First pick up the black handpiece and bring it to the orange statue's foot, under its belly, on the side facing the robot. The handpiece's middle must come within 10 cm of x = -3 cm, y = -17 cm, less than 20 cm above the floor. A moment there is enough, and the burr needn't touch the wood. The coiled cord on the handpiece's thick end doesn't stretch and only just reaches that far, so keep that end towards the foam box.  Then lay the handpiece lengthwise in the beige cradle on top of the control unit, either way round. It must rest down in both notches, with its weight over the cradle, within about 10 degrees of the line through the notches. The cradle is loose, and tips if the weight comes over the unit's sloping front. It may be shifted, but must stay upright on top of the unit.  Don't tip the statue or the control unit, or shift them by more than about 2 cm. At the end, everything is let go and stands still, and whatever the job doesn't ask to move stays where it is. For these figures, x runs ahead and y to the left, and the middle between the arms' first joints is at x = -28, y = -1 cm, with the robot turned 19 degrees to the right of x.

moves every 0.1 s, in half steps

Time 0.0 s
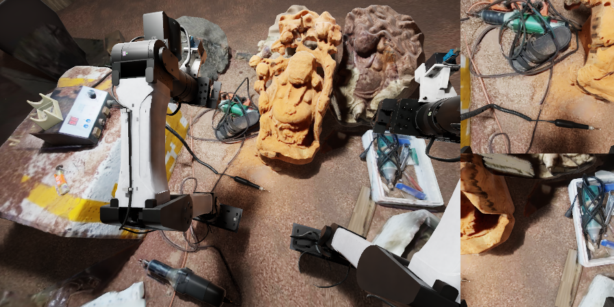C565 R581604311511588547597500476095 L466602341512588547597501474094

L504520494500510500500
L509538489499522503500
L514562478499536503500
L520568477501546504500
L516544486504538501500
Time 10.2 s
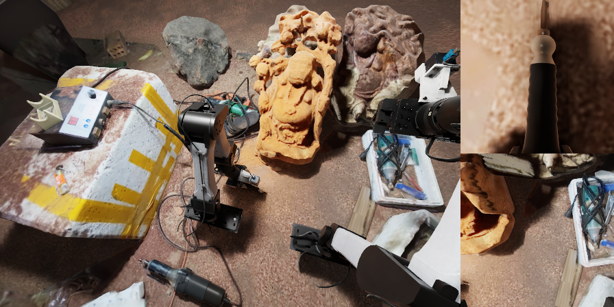C565 R581604311511588547597500476095 L489715308543588479459498409029

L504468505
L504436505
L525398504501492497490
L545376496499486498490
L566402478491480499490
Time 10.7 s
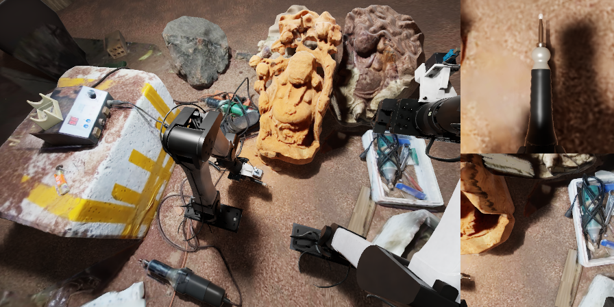C565 R581604311511588547597500476095 L495700313546588487460508409010

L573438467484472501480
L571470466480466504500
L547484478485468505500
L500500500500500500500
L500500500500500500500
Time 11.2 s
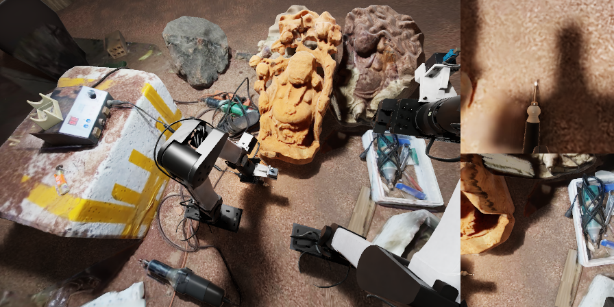C565 R581604311511588547597500476095 L505694307547586484468500405000

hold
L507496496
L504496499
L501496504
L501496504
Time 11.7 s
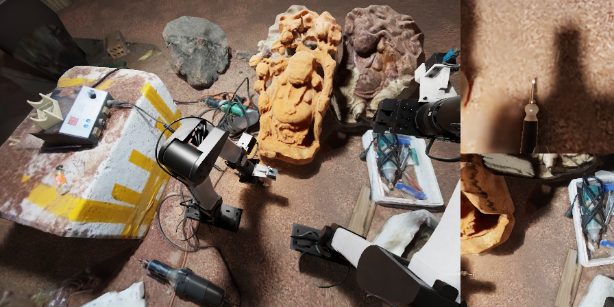C565 R581604311511588547597500476095 L505695307547586483467499405000

L491496511505502503500
L463500529509502509500
L428500549513506521500
L396502562516510528500
L386502551513516534500
L401502525508520531500
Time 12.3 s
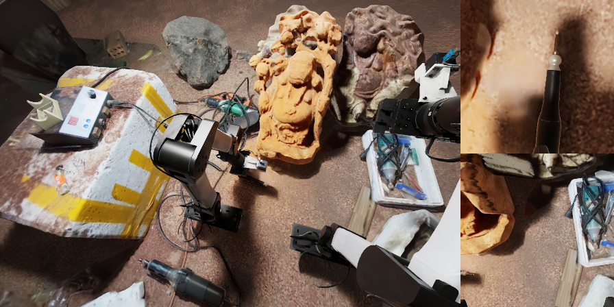C565 R581604311511588547597500476095 L495694317541590489469502405000

L434504499502520525500
L460502488499516517500
L476502491500510513500
L480500496501506510500
L483500499503504508500
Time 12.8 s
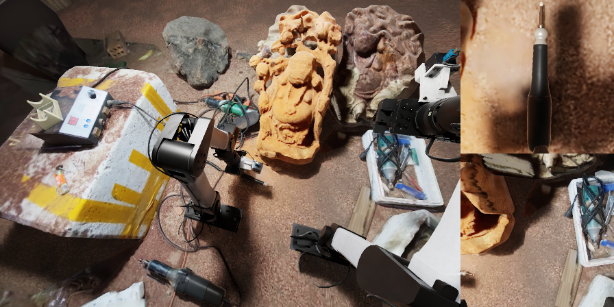C565 R581604311511588547597500476095 L488695316534593486463500407000

L484500501503504508500
L485500501503504508500
L485500501503502508500
L485500501503502508500
L485500501503502508500
L485500501503502508500
L485500501503502508500
L485500501502502506500
